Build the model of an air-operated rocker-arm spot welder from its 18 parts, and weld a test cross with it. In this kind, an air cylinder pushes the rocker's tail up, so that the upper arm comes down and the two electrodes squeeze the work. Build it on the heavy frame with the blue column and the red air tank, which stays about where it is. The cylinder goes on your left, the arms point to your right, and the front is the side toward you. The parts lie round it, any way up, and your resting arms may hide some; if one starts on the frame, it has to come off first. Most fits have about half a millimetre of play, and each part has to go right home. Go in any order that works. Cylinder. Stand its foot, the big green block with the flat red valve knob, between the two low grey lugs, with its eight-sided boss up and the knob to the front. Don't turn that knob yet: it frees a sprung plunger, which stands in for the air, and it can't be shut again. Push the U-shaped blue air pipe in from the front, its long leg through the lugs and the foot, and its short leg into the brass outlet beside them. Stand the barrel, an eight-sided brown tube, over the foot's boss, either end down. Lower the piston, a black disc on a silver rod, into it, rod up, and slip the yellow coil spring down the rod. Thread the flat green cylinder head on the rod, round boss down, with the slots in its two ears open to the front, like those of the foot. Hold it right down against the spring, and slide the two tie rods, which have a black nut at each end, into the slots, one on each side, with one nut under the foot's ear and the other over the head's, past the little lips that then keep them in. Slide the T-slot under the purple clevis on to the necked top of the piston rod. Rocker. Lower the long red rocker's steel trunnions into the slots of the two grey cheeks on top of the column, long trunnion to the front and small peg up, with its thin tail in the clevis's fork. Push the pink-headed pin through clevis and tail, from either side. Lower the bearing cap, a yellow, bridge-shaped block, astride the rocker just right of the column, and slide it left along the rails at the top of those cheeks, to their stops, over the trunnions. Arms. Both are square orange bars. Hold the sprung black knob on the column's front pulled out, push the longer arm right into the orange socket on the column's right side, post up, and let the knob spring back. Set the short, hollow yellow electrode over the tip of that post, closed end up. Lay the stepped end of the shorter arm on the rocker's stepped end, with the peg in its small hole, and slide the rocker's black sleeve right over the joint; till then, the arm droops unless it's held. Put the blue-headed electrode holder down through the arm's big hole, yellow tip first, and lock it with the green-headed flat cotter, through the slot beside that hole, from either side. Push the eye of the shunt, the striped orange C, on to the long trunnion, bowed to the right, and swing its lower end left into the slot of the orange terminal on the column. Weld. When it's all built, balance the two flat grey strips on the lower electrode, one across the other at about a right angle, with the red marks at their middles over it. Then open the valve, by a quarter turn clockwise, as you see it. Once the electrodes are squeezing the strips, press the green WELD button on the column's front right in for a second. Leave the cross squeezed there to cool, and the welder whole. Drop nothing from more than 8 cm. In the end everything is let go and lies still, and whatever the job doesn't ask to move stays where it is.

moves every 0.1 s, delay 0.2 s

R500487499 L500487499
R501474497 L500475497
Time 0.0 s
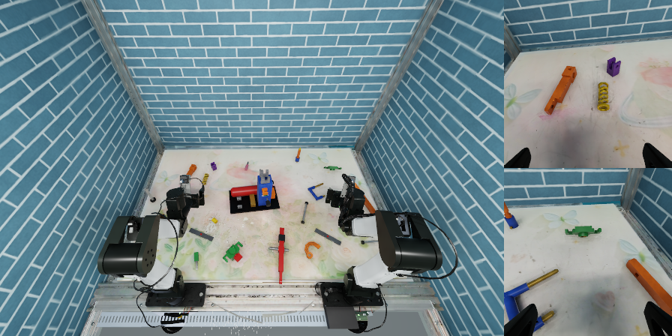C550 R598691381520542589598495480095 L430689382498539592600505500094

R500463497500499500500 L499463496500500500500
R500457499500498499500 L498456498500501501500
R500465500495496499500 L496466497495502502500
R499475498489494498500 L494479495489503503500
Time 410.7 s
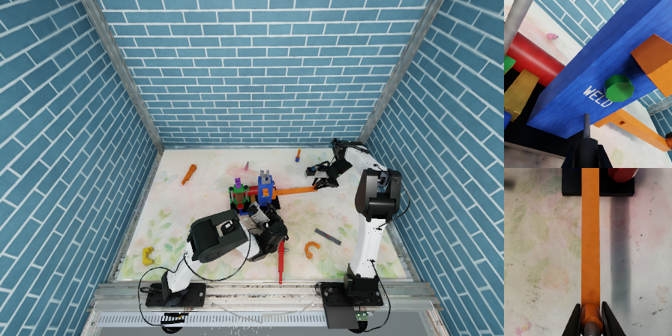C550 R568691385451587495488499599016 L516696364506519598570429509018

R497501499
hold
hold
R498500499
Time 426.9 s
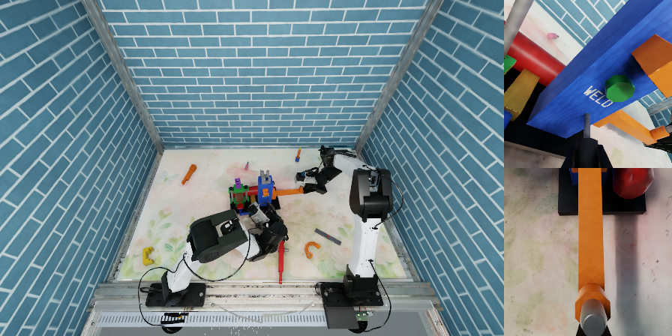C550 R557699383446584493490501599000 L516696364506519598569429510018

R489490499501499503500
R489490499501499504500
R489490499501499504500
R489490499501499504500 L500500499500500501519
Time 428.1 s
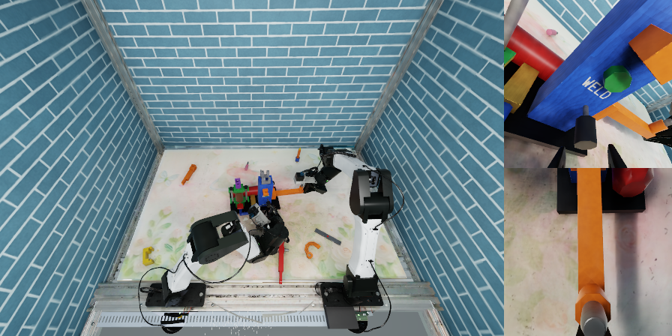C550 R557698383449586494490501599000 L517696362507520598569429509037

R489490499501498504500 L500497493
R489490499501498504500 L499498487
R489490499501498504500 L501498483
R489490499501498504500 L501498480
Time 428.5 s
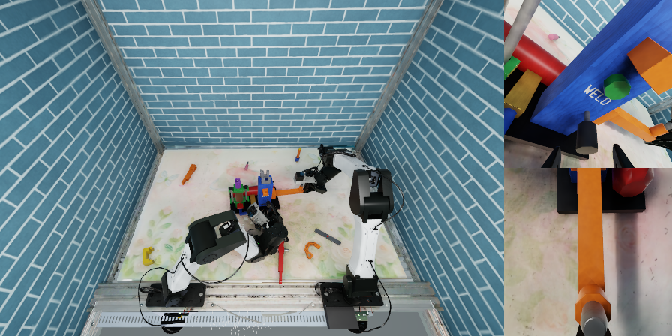C550 R557698383449586494490501599000 L516695362506519598570429510043

R489490499501498504500 L501498486
R489490499501498504500 L499499489
R489490499501498504500 L499501490
R489490499501498504500 L499501488
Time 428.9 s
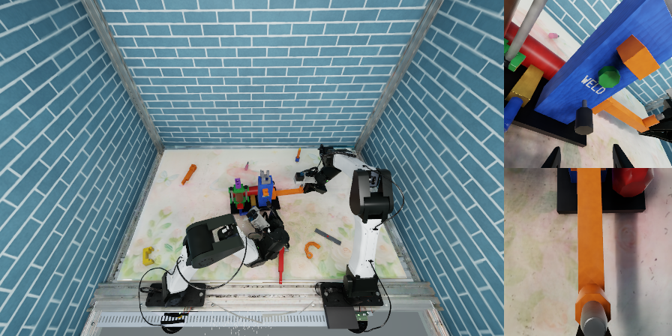C550 R557698383449586494490501599000 L516694357507519598570429509043

R489490499501498504500 L500500488
R489490499501498504500 L500500488
R489490499501498504500 L500500490
R489490499501498504500 L500501493
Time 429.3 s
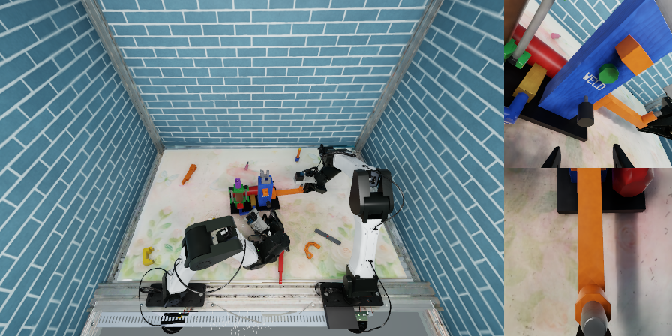C550 R557698383449586494490501599000 L516693354506519598570429509043

R489490499501498504500 L500502495
R489490499501498504500 L500502496
R489490499501498504500 L500502497
R489490499501498504500 L500501497
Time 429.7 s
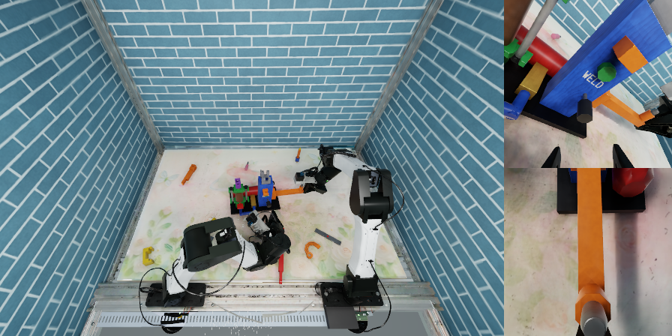C550 R557698383449586494490501599000 L516693353506519598570429510043

R489490499501498504500
R489490499501498504500
R489490499501498504500
R489490499501498504500
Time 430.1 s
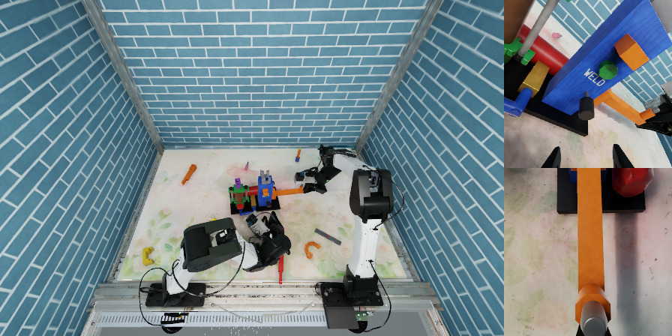C550 R557698383449586494490501599000 L516693352506519598570429510043

R489490499501498504500
R495492500501499503500
R502495501501500502500
R507498502
R512500502500500500500
R514494503
R516488503
R517482503
R519481503
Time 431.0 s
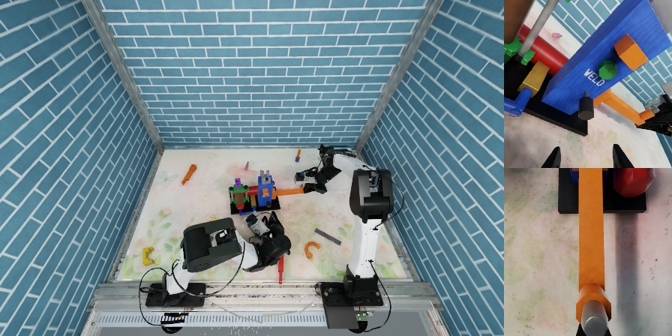C550 R557697383449586494489501599000 L516693352506519598570429510043

R522481502
R523481501
R519486500
R516492499
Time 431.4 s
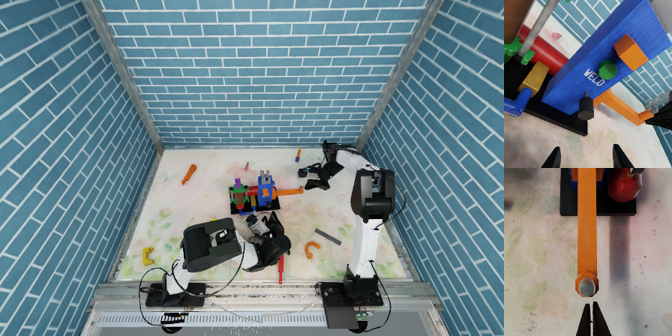C550 R559692384448585494489500599000 L516693352506519598570429510043

R513497498
R513498500
R513498501
R512498502
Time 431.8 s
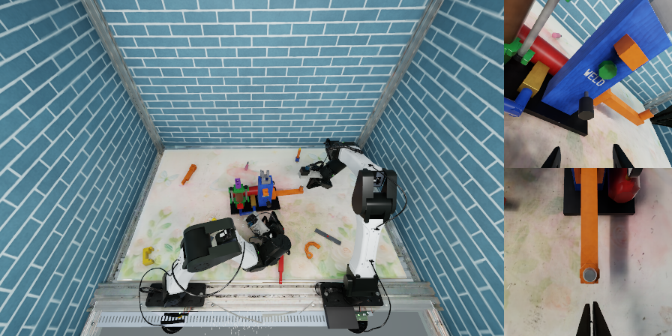C550 R561690384448585493488501599000 L516693352506519598570429510043

R511498502
R507499502
R504501500
R502502500
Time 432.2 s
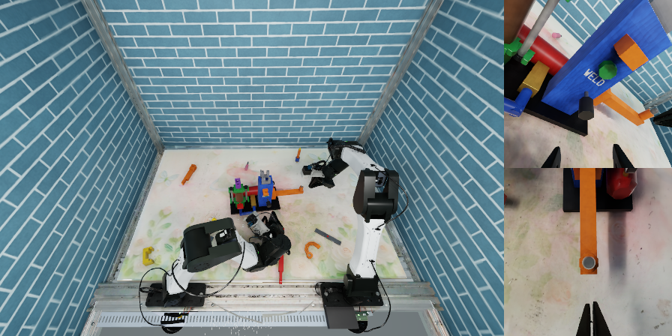C550 R563689384448585494490500599000 L516693352506519598570429510043

R502503500
R502503500
R502503500
R501503500
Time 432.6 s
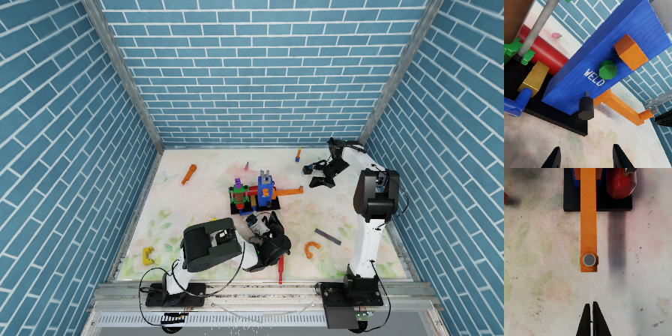C550 R563689384448585494489500599000 L516693352506519598570429510043

R501503500
R501503500
R501502500
R500502500
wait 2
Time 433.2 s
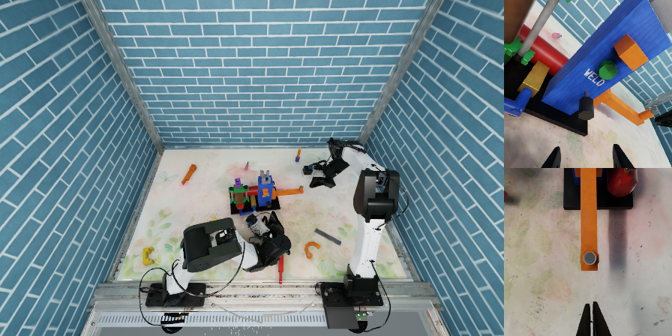C550 R564689384449586494489501599000 L516693352506519598570429510043

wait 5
R505497501500507498500 L500503501498501500500
R509492502499514496500 L501506501496502501500
R512486500499517496500 L501506502494503502500
R513476499501518496500 L501506503493503502500
R513470498503518496500 L500504504491504502500
R512470497503517497500 L500504506491503502500
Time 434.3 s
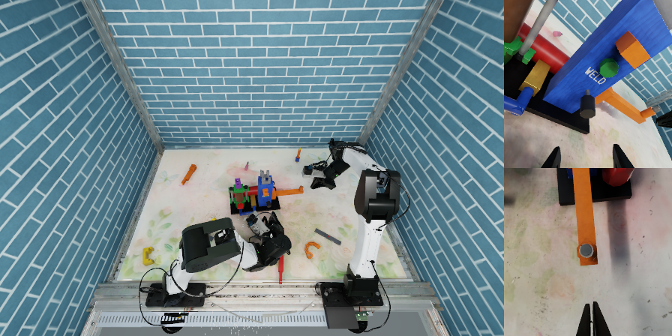C550 R566689384451587497501504600000 L516694352508522597571431510043

R514469494503521497500 L498504506489503502500
R516466491502524497500 L497505505487503503500
R518463488503527497500 L493505504484504503500
R519461489504529498500 L490504503481503503500
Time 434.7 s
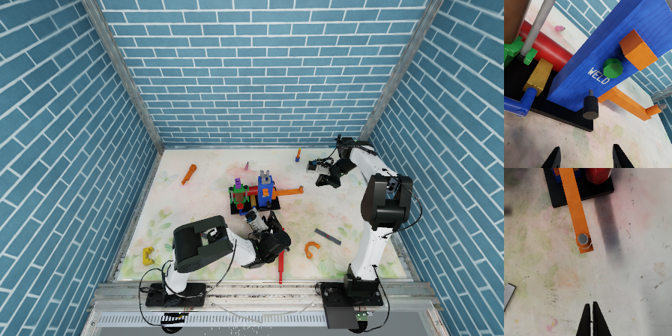C550 R569682382454589505516503599000 L514694353509529595573433514043

R518464487504529499500 L484503500479502503500
R518467487504530499500 L481503497477501503500
R517469487504530500500 L475503492475500503500
R517470486505530501500 L471503489474499502500
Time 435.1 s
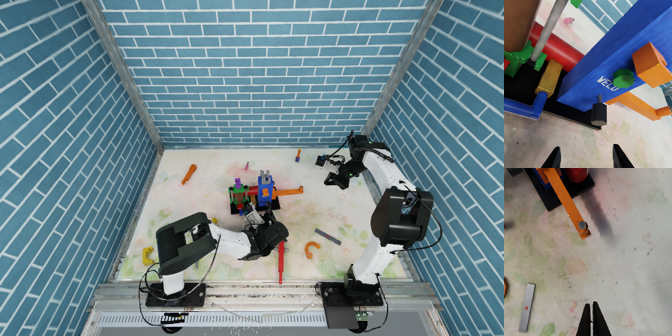C550 R575671376459590518542501591000 L510692354510543590575438522043

R517471486506529502500 L465503483472497502500
R516473486507529502500 L461503478471496503500
R511480494506521502500 L471505481477496503500
R510482495506520502500 L470503478478496502500
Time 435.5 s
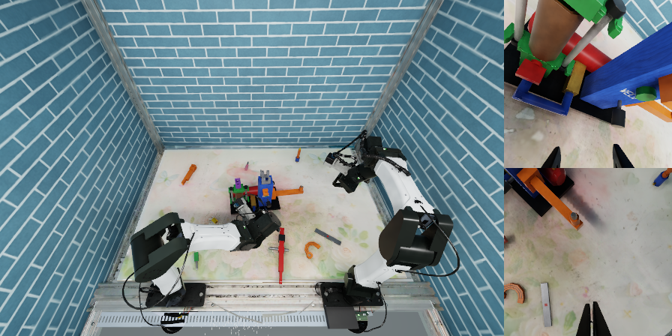C550 R580663369466589530565499576000 L501689351508561579575444536043

R512483495507521503500 L468502475478495502500
R511484494507519502500 L469499477480495501500
R512479492509521503500 L468496481479496503500
R512477491510523503500 L468498484477499505500
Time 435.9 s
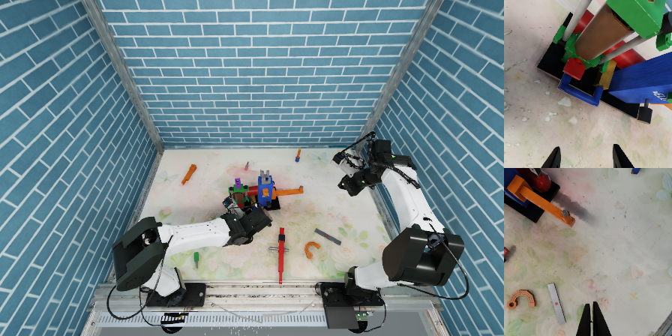C550 R582660364471588537579500562000 L492687346504575566574453548043

R514479487510526505500 L466506495475500507500
R514478487511527505500 L466512502474503509500
R512480486511524505500 L466517505472503508500
R509482485511520505500 L467521504470504506500
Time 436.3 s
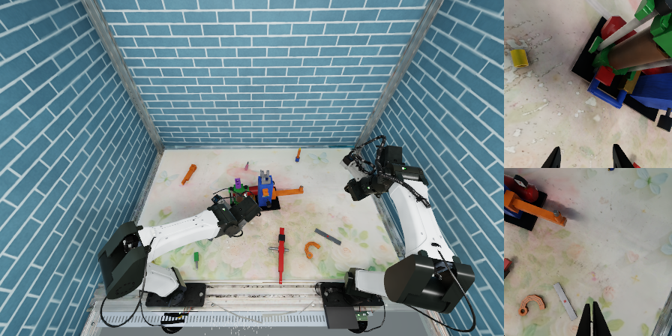C550 R585655358477585547590500544000 L481685345499585552573465559043

R507487492510513503500 L467522500468504503500
R505489501508508502500 L468519497467503500500
R504492508507505501500 L471515496470502496500
R504493510506503500500 L476512496474502494500
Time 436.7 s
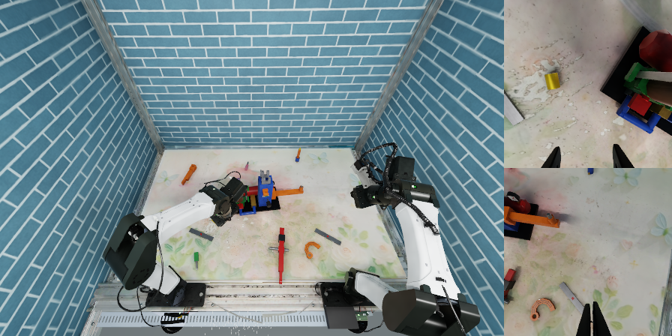C550 R587652351483582555596502527000 L469689350494595530573484566043

R504493510506502499500 L482510494478502494500
R504492510506502499500 L488510494483501495500
R503493509506501499500 L492511495487499496500
R502494507504501499500 L493512496490498497500
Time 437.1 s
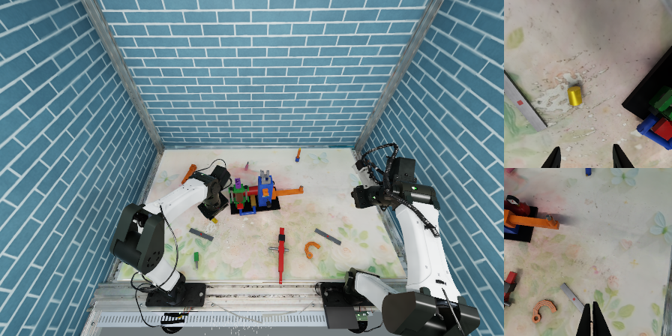C550 R587652351483581556597503525000 L460691352498599511572493569043

R501496504503501499500 L494511497491497498500
R501497501 L494511498492496499500
L495511499492496499500
L494511500493496499500
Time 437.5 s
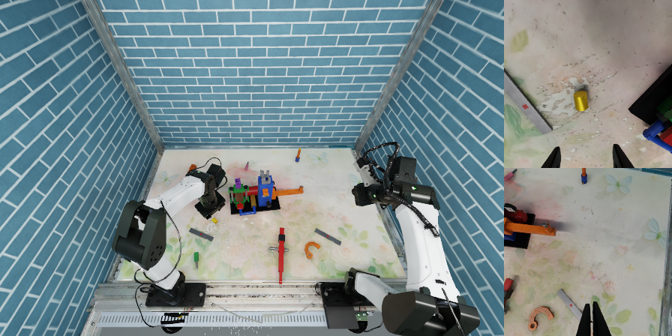C550 R588651353485579559597501524000 L458693353500600507571495570043

L495510500493496498500
L497508500494497498500
L499507499495498498500
L501506498495498499500
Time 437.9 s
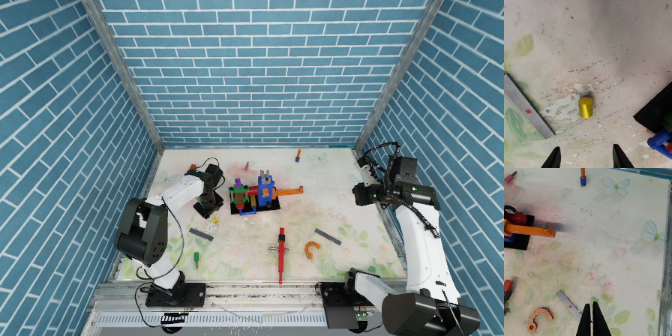C550 R588650353485578560597501523000 L456694353500600504569497572043

L501506498495498499500
L501506497495498499500
L501506497495498499500
L501505497495498499500
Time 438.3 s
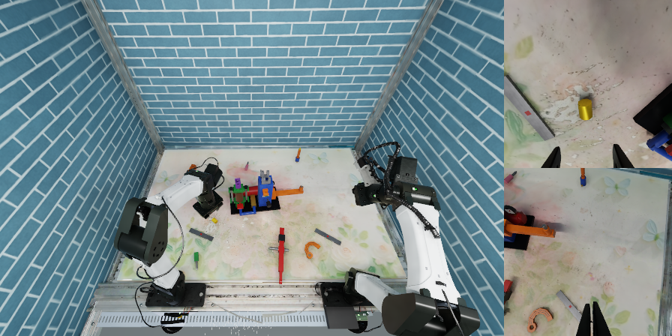C550 R588650353485578560597501523000 L455695354500600504569497572043

L500502497496498499500
L499500498
L499499497
L499500498
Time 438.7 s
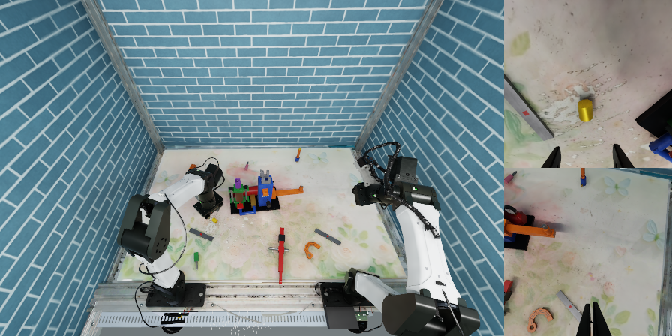C550 R588650353485578560597501523000 L456696353501600501568499573043

hold
hold
hold
hold
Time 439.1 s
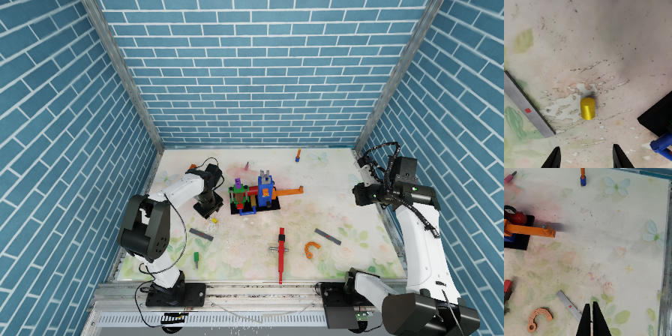C550 R588650353485578560597501523000 L456696353501600500568499574043

L500509501
L500518502500498500500
L500526502
L499529501500497501500
L499522501
L500518503
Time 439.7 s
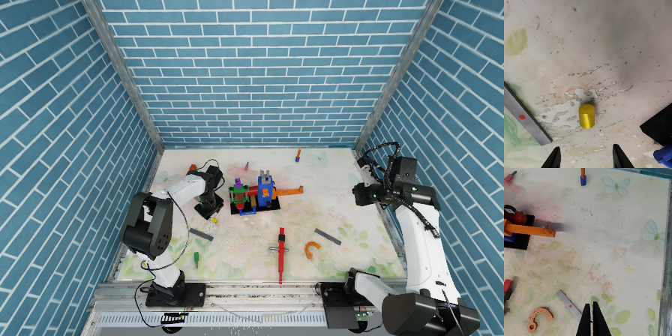C550 R588650353485579560597501523000 L456700353501600498567501575043

L500517502
L499518500
L499514499
L499512499
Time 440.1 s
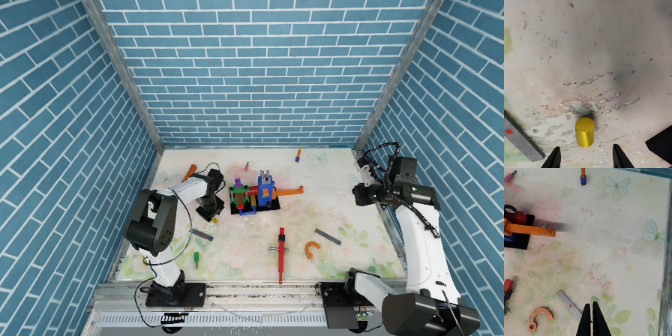C550 R588650353485579560597501523000 L456706354501600499565500576043

L499511499
L498514498
L498512497
L498511498
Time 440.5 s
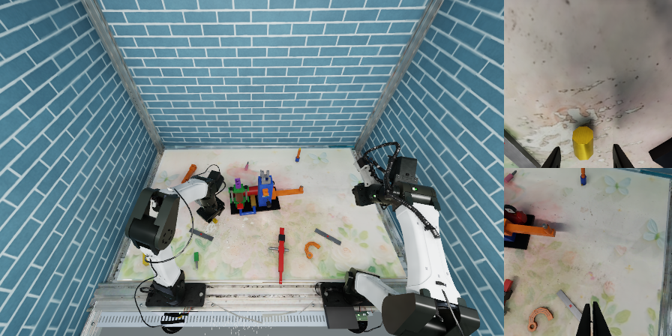C550 R588650353485579560597501523000 L456708354501600499565500576043

L498511498
L498510498
L498508496
L498506497
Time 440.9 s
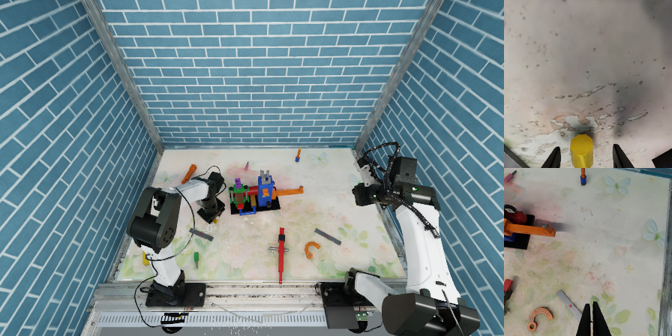C550 R588650353485579560597501523000 L456710354501600500565500576043

L498505497
L498505496
L498505496
L498504497
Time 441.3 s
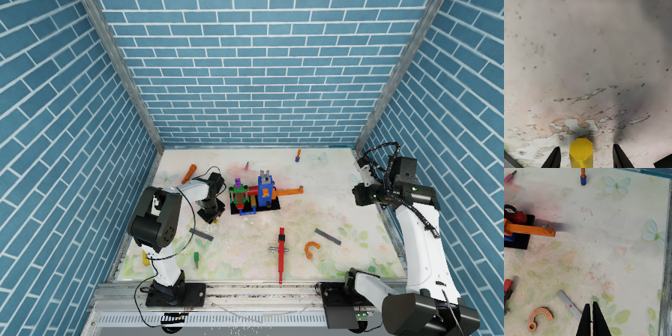C550 R588650353485579560597501523000 L456711354501600500565499576043

L499502499
hold
L499500500501500501460
L499500500500500500460
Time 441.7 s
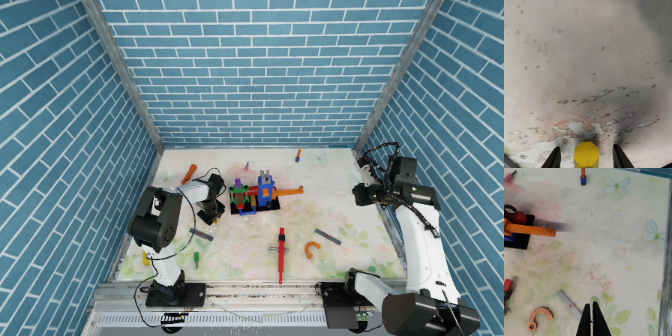C550 R588650353485579560597501523000 L456712353501600499565500576043

L500499500500500500478
L500499500500500500483
L500499500500500500483
L500500499500500500483
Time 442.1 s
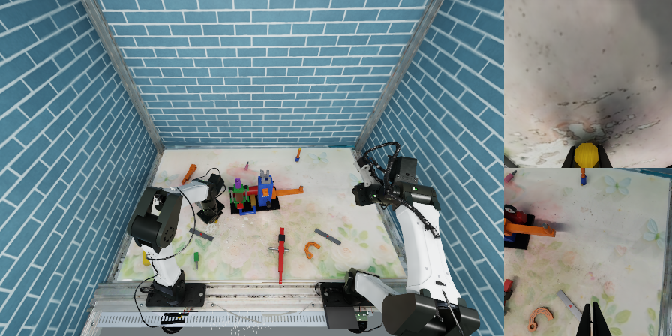C550 R588650353485579560597501523000 L455712353500600500565500576017

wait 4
L499497496498500500490
L498494493497500501490
L497488492496502501490
L496482491496503502490
L495471495499507502490
L494460504503511501490
L493456509506513501490
L492457511507515501490
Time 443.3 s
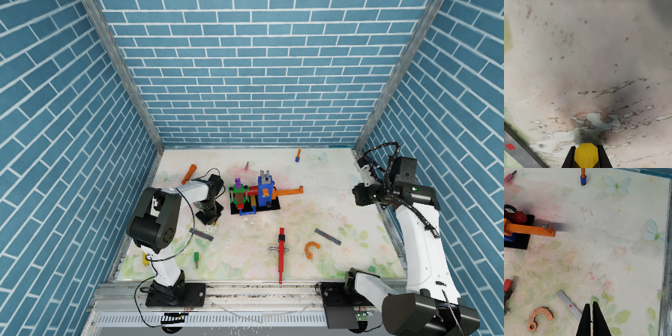C550 R588650353485579560597501523000 L454708351498600496568504573017

L490461508507515501490
L490463508507516501490
L487452509510518502490
L485442511513522502490
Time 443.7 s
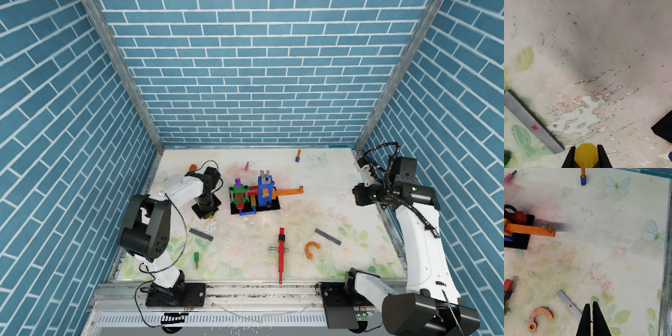C550 R588650353485579560597501523000 L452698353498600502576501565017

L482433510515523504490
L480431507516524505490
L483443506515520507490
L487454507513516507490
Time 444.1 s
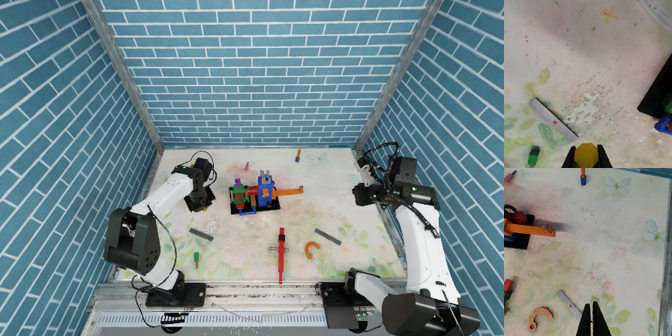C550 R588650353485579560597501523000 L447680356498599516587494548017

L490462510513513507490
L491463513514511506490
L501462522519510508490
L512460532524509510490
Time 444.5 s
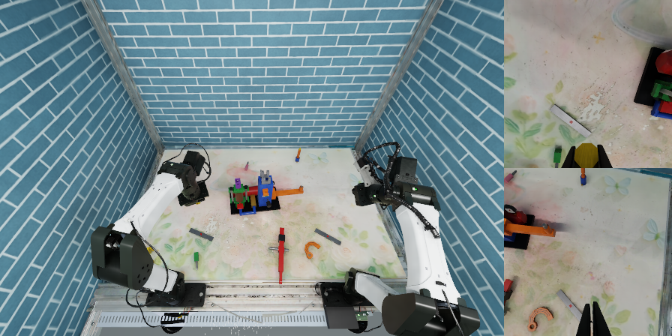C550 R588650353485579560597501523000 L444672356495597524593496537017

L514467531521507508490
L523469533522507508490
L526468534524506508490
L525470532522505507490
